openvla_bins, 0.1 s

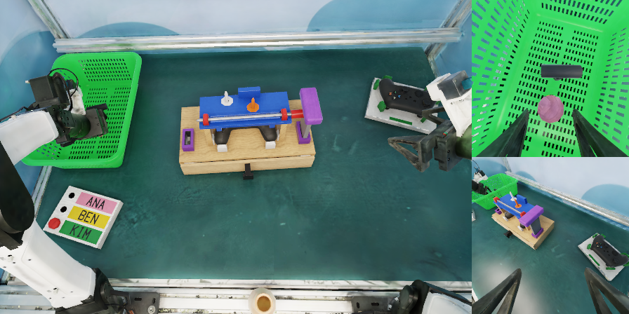R 326 -53 539, -47 -30 83, 80 -55 25, 91. L -393 -83 803, -10 -8 99, 96 -26 8, 62. Camera 708, -5 -47 -88

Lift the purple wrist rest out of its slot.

128 128 128 128 128 128 255 135 122 114 132 128 129 162
